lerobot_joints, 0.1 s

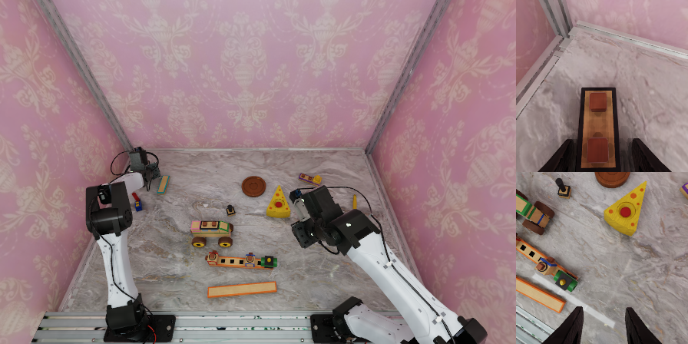R joints 30 61 62 -61 0 0, 226 -177 200, 43 25 -87, 49 -87 0, 42. L joints 11 139 99 -2 -9 -8, 609 451 18, 69 29 -66, 38 -92 0, 55. Camera -114 -57 872, 64 1 -77, 0 -100 -1
{"right_j1.pos": 29.7, "right_j2.pos": 61.3, "right_j3.pos": 62.2, "right_j4.pos": -60.7, "right_j5.pos": -0.1, "right_j6.pos": 0.2, "right_grip.pos": 45, "left_j1.pos": 11.1, "left_j2.pos": 138.5, "left_j3.pos": 99.4, "left_j4.pos": -2.4, "left_j5.pos": -8.8, "left_j6.pos": -7.7, "left_grip.pos": 59}

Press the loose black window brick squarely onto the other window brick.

{"right_j1.pos": 29.7, "right_j2.pos": 61.3, "right_j3.pos": 62.2, "right_j4.pos": -60.7, "right_j5.pos": -0.1, "right_j6.pos": 0.2, "right_grip.pos": 46, "left_j1.pos": 11.3, "left_j2.pos": 139.0, "left_j3.pos": 99.5, "left_j4.pos": -0.7, "left_j5.pos": -8.7, "left_j6.pos": -7.3, "left_grip.pos": 60}
